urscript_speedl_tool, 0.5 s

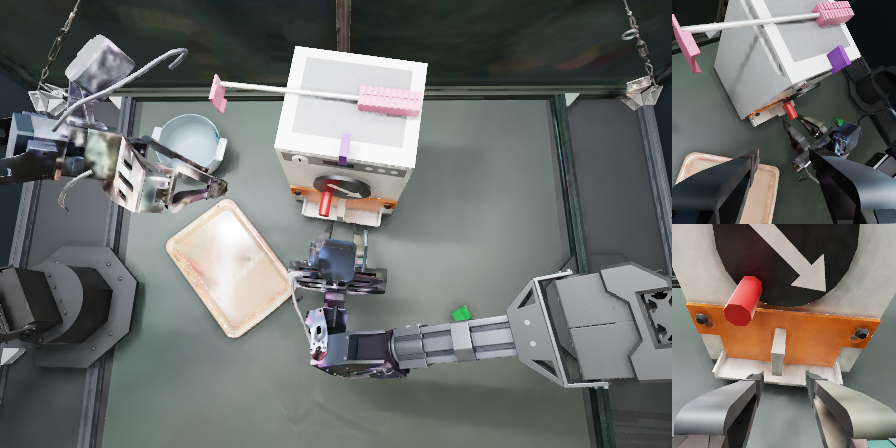R 2 634 131, 9 44 89, 100 -5 -8, 34. L -159 433 153, 67 73 14, 66 -50 -56, 42. Camera 703, -1 98 22, 100 1 0

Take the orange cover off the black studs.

speedl(in_tool([-0.002, -0.005, 0.006, -0.05, 0.02, 0.05]), a=5) # right
rq_move(101) # right
speedl(in_tool([0.152, -0.078, -0.029, 0.69, -0.73, -0.56]), a=5) # left
rq_move(92) # left
